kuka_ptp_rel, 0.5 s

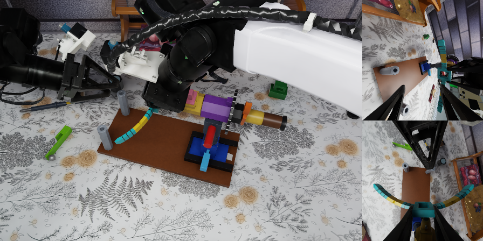R joints 46 108 100 -52 -3 -32, 328 41 183, 32 39 -86, 94 -26 23, 38. L joints -2 106 76 -42 63 6, 376 143 151, 10 -89 -44, -38 -45 81, 70. Camera -30 4 590, 59 -2 -81, -2 -100 1

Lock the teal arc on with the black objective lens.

R: PTP_REL {A1 -0.01, A2 0.07, A3 0.11, A4 -0.20, A5 -0.02, A6 0.43}
R: GRIP(0.0)
